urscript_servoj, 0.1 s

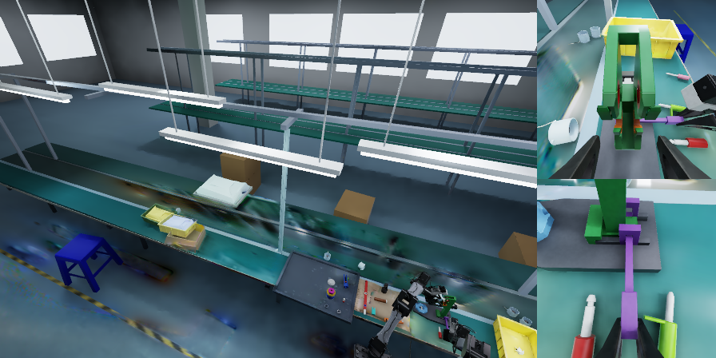R joints -21 76 15 16 -8 -13, 287 -273 27, 70 -9 -71, -10 -99 4, 14. L joints -32 134 113 -27 53 42, 417 -212 151, -8 -88 -46, -100 9 0, 58. Camera -861 589 1754, 80 25 -54, 30 -95 0
servoj([-0.3619, 1.3292, 0.2573, 0.2869, -0.1459, -0.2245]) # right
rq_move(217) # right
servoj([-0.5507, 2.3438, 1.9802, -0.4695, 0.9312, 0.7302]) # left
rq_move(94) # left

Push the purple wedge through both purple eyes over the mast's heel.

servoj([-0.3497, 1.3541, 0.2747, 0.3119, -0.1381, -0.2017]) # right
rq_move(232) # right
rq_move(93) # left
